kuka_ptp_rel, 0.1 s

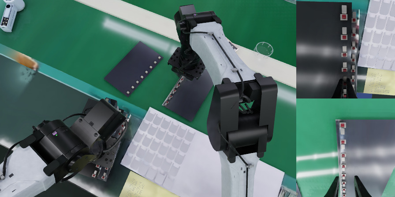R joints 13 136 116 -71 1 42, 447 -129 42, -1 -1 -100, -49 -87 2, 26. L joints -38 73 52 -58 -4 -23, 196 89 105, 19 -6 -98, -26 -96 1, 8. Camera 98 -30 699, 37 2 -93, 5 -100 0

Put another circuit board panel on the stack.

R: PTP_REL {A1 0.03, A2 0.48, A3 -0.19, A4 0.74, A5 -0.01, A6 0.01}
R: GRIP(26.7)
L: PTP_REL {A1 -0.78, A2 0.52, A3 0.00, A4 0.41, A5 -0.13, A6 -0.87}
L: GRIP(0.0)
